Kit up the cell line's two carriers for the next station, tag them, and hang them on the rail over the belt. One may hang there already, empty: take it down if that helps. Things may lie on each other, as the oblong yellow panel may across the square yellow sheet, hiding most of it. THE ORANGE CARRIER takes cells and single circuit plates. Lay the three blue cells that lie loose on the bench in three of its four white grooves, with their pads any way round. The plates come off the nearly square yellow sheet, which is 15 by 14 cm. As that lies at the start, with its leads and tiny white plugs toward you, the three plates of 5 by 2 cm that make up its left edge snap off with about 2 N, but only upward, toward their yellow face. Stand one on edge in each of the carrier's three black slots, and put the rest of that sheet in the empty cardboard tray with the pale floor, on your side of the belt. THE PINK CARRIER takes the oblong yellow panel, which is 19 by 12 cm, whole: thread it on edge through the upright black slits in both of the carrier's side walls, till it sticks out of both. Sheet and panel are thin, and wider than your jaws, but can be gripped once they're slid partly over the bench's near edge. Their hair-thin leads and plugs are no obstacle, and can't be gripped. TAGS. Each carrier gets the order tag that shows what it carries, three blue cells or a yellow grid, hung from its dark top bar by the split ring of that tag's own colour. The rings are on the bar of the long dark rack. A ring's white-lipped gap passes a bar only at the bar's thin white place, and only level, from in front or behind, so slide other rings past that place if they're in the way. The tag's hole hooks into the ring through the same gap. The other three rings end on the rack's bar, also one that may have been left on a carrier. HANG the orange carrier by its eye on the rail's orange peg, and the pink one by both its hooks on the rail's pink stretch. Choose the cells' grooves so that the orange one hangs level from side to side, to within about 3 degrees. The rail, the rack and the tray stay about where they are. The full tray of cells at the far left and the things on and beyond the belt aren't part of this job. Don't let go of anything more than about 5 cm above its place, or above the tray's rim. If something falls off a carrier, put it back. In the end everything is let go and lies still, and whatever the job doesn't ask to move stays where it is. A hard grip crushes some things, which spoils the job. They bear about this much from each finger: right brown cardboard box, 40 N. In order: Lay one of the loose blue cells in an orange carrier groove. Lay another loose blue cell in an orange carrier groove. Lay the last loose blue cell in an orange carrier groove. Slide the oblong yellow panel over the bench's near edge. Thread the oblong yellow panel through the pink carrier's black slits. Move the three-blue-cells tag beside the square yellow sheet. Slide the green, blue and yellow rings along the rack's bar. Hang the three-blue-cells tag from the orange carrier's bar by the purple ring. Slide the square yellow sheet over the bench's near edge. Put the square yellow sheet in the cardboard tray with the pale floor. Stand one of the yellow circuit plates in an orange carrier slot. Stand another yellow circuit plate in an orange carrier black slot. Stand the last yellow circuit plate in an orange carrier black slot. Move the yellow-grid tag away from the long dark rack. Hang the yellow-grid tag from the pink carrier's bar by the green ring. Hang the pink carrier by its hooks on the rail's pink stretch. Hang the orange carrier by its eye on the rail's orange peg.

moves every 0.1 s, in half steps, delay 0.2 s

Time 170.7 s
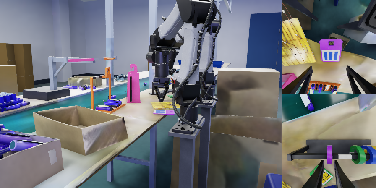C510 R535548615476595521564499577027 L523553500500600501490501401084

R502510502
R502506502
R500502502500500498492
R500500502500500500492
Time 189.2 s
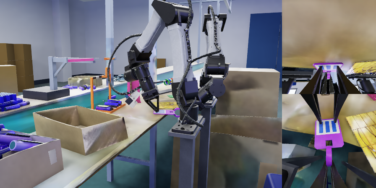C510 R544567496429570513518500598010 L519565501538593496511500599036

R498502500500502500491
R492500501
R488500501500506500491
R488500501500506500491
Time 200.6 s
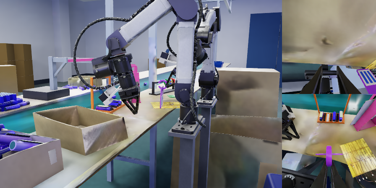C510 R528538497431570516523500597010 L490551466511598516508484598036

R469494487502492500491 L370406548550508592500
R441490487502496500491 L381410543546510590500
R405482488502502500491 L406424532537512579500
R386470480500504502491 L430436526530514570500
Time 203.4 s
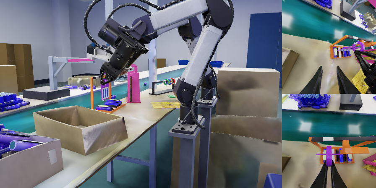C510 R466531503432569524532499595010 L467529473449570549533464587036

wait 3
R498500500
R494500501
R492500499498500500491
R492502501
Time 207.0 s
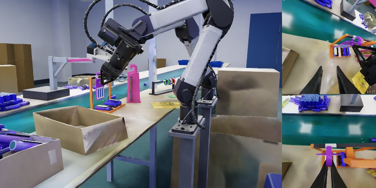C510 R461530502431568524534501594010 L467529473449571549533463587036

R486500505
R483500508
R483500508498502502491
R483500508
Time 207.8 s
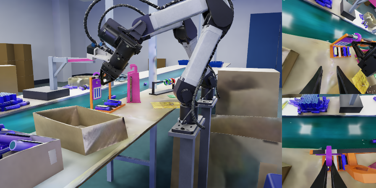C510 R458531504431568525536502593010 L467529473449571549533463587036

R496500498
R496500498
R496500498
R496500500
R496498500
R496498500
hold
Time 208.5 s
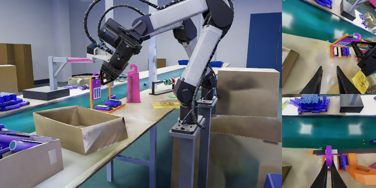C510 R458531503431568524535502594010 L467529473449571549533463587036

hold
hold
hold
hold
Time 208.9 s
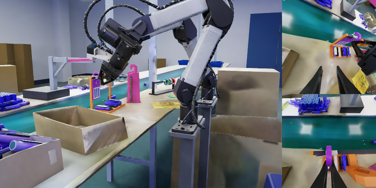C510 R457531503430568524535503594010 L467529473449571549533463587036

R504500500
R508500497
R512500497
R516500497
R520500498502500498491
R522500500
R526500498502498498491
R530500497
R532494495502498498491
R532488493
R536486493502496498491
R539486493
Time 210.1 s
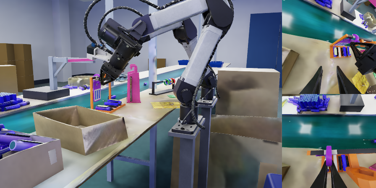C510 R458533503431568525535501594010 L467529473449571549533463587036

R540486495
R540488495502496496491
R534488497
R530490499
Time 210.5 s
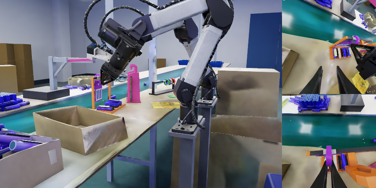C510 R460532502431568524534501594010 L467529473449571549533463587036

R530490499
R530490499
R530490499
R524492500
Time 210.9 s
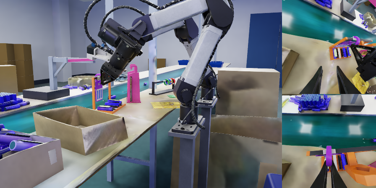C510 R461532502431568524533501594010 L467529473449571549533463587036

R514496501
R506500503
hold
hold
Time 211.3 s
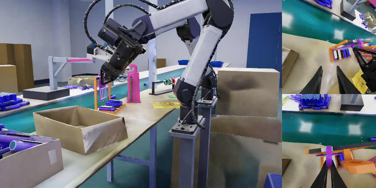C510 R464531502432569523532500595010 L467529473449571549533463587036

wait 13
R502500498
R506498495
R508498495500498500491
R510498495
R511498493
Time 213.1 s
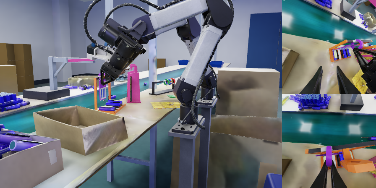C510 R464531502432569523533500595010 L467529473449571549533463587036

R513496489502496500491
R513496487
R513496487
R513496489500496500491
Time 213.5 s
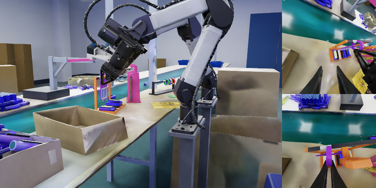C510 R466531502432569523532500595010 L467529473449571549533463587036

R513494491
R511494491
R505490492
R499488492
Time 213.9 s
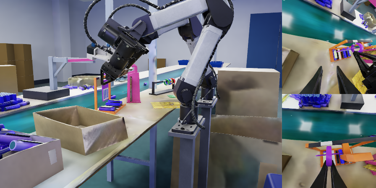C510 R467532501432570523531499595010 L467529473449571549533463587036

R495488492
R494486495
R492486495
R488486495
R486486495
R484486495498500504491
R481486494
R483488493
R485490493
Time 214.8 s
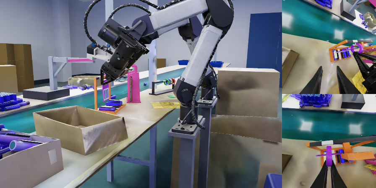C510 R467531501432570522530500595010 L467529473449571549533463587036

R488494495
R488496495
R488496495
R490498497
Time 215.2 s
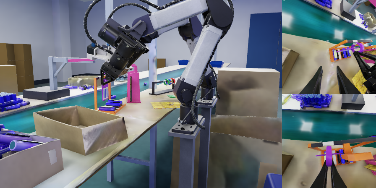C510 R467530500431569522530500595010 L467529473449571549533463587036

R492506499
R496512500
R496512502
R498510502
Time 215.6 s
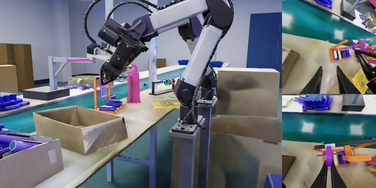C510 R466529500430568521530502595010 L467529473449571549533463587036

R498506502
hold
R500494500
R502494500
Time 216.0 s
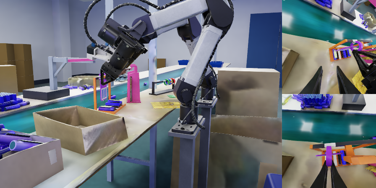C510 R465531500431569522530500595010 L467529473449571549533463587036

R502494500
R502494500
R502496498
R502496500
R502494500
R502496500
R498496500
R494496501500502502491
R490496501
R488496501
R486498501
R482500502500504502491
R480500502
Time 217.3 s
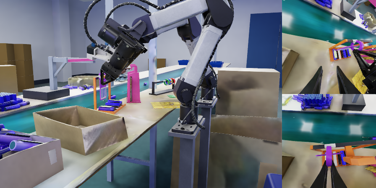C510 R465530500431569522530500595010 L467529473449571549533463587036

R480500504
R478500504498504504491
R478500504498504504491
R480500504498504504491
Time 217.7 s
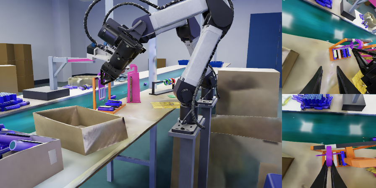C510 R464530500431569522531500595010 L467529473449571549533463587036

R482500502
R486500501
R486500501
R486500501
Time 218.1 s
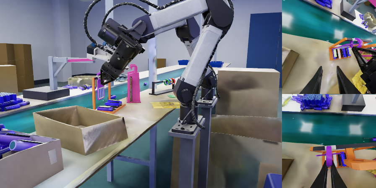C510 R463530500431569522531501595010 L467529473449571549533463587036

R486500501
R488500501
R492500501
R496500500
hold
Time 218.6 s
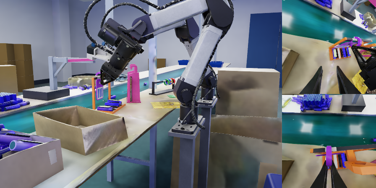C510 R461530500431568522532501595010 L467529473449571549533463587036

hold
hold
hold
hold
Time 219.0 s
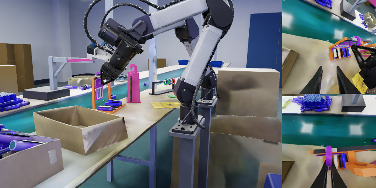C510 R461530500430568522532502595010 L467529473449571549533463587036

hold
R504500500
R508500499
R512500499
R516500499502498498491
R518500500
R520502500
R524502500
R528500498502496496491
R530498495
R534496495500494496491
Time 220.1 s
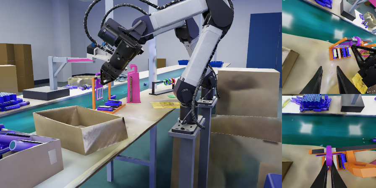C510 R461531501430568524533500594010 L467529473449571549533463587036

R536496495500494496491
R538496493499494494491
R536496493499492494491
R536496493499492494491
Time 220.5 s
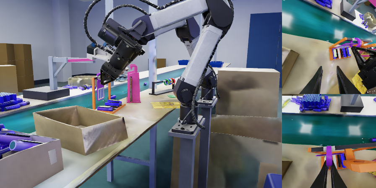C510 R463531501430567524533500595010 L467529473449571549533463587036

R538496495499492494491
R538496493499492494491
R534494493497494494491
R528494494497494494491
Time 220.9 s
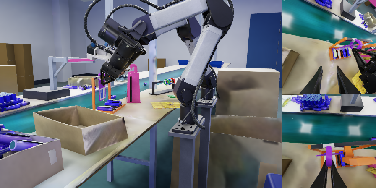C510 R465531501430567524532499595010 L467529473449571549533463587036

R526490494498494496491
R526490496498494496491
R526490496498494496491
R524490496498494496491
R519490492498496496491
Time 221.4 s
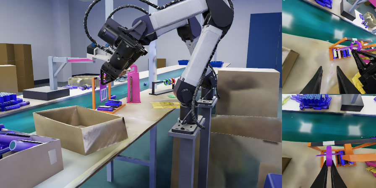C510 R466532501431568524531498595010 L467529473449571549533463587036

R514494495
R508504497
R504506500
hold
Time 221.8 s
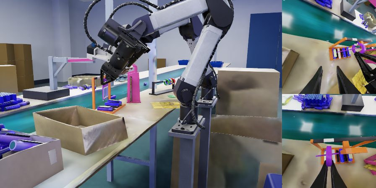C510 R468530500431569522529499596010 L467529473449571549533463587036

hold
hold
hold
hold
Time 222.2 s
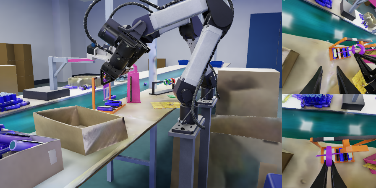C510 R469530500431569522529499596010 L467529473449571549533463587036

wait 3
R494502501
R492504501
R488504501
R486506499
R484506499
R482508498
R484512497
R486514497
R484516499500502500491
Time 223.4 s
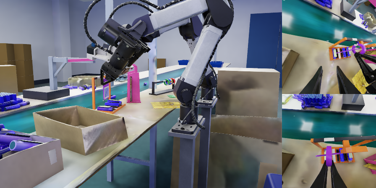C510 R468529500431569521529500596010 L467529473449571549533463587036

R480516500
R478516500
R476516500
R478516502
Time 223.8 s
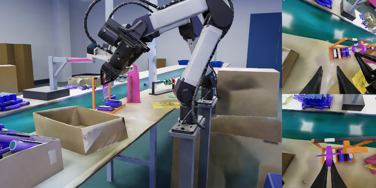C510 R467529499431569521529500596010 L467529473449571549533463587036

R478516504
R478516504
R476516502500502500491
R480516502
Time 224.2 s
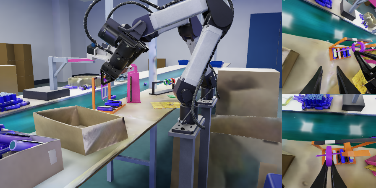C510 R466529500431569522530501595010 L467529473449571549533463587036

R482518502
R484518501
R486518501
R486516501
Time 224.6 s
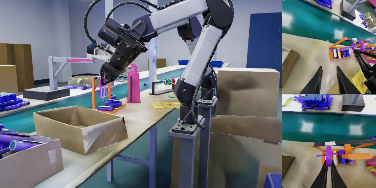C510 R465529500431569522531501595010 L467529473449571549533463587036

R484516501
R486514501
R492508501
hold
hold
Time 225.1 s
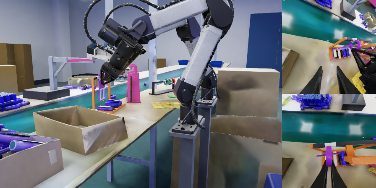C510 R464531500431569522531501595010 L467529473449571549533463587036

hold
hold
hold
hold
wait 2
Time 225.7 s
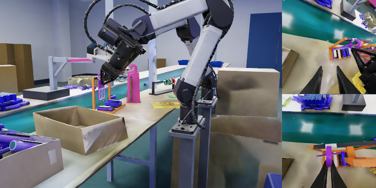C510 R463531500430568522531501595010 L467529473449571549533463587036

R498504502
R494504503
R490504505500502500491
R488502505
R488504505
R488504505500504500491
R488504505
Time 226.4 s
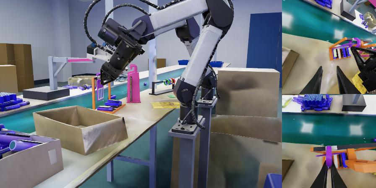C510 R461531500430568522532502595010 L467529473449571549533463587036

R488502505
R492500505
R496494502
R500492502
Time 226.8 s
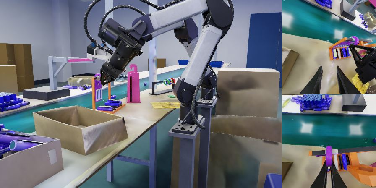C510 R460532501431568523533501595010 L467529473449571549533463587036

R502492502
R502494502
R502494502
R502494502
R502494502
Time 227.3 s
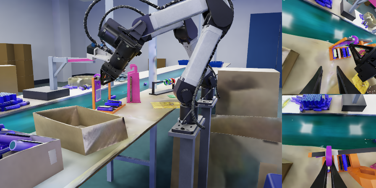C510 R459532501431568523533501594010 L467529473449571549533463587036

R502496502
R502496502
R500496500
R500494500
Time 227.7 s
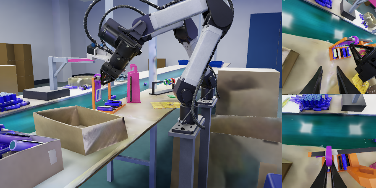C510 R460532501431568523533501594010 L467529473449571549533463587036

R500494500
R500494500
R500496500
R500496500
R500496500
R498500500
R496504500500502500491
R494508501
R492514503
R494518503
R496518502
R496518502
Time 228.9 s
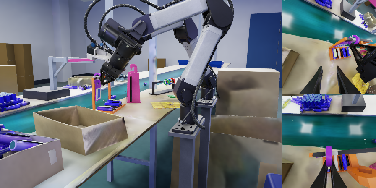C510 R459531501431568523533501594010 L467529473449571549533463587036

R496518502
R496518502
R496520502
R496518502
R498516500
R500510500502502498514
R500504500502502498510
R500500500502500500508
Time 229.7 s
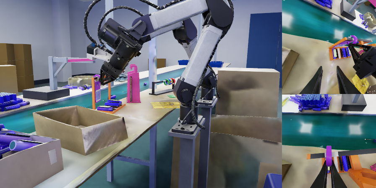C510 R459533501431569524533501594011 L467529473449571549533463587036

R502498500
R502496502
R502496500
R504498502502500498500
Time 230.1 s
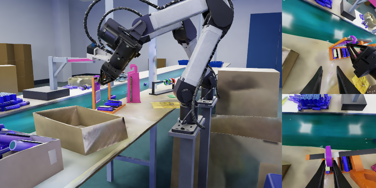C510 R458534501431569524534500594020 L467529473449571549533463587036

R506500505
R516492503
R524484498
R534478499502502496500
R540470500
R549452490500498498500
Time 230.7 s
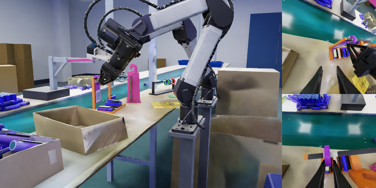C510 R459535502433569526535499594020 L467529473449571549533463587036

R555432481496494500500
R568426516496496496500 L495504486498486496500
R577432555495498492500 L492510473493474493500
R591442602497500486500 L511520485487464489500
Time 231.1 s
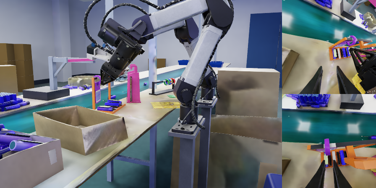C510 R465529500433570525533498594020 L467529473449571548532463587036

R598450630496500482500 L533526505481458488500
R599452642496500480500 L566530546479462490500
R600454638494498478500 L584534567479462490500
R603458627494494476500 L595540572479460488500
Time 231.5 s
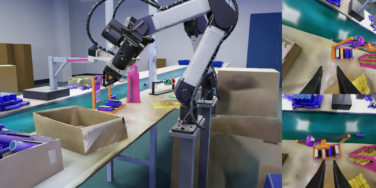C510 R478520519438574527537497593020 L471532477447576536519469593036

R607464623494490474500 L594546566479456484500
R609468621494488474500 L598552564472458482500
R609470617494486474500 L602556565468460481500
R606470613492486475500 L603544571465462485510
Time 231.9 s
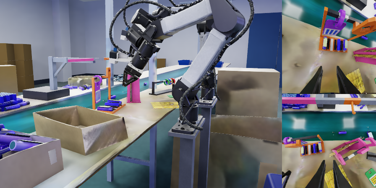C510 R493509547445579527541498591020 L493539499454585525513479597036

R604472607492484475500 L601532573465464489510
R600468608490486479500 L601528572461466491512
R594456608489488485500 L600530566457466492507
R581446601491492493500 L598528566455470494511
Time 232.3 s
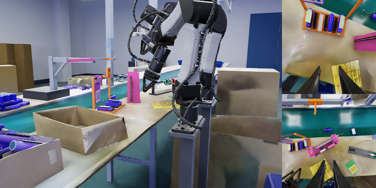C510 R506504568453584527545496589020 L510545517461592509507493600048

R572446592492496497500 L596526564453472496508
R552460564494496499500 L588524565460478498512
R536472545494496499500 L582524561464482497508
R515492513492492497500 L560520539470488499511
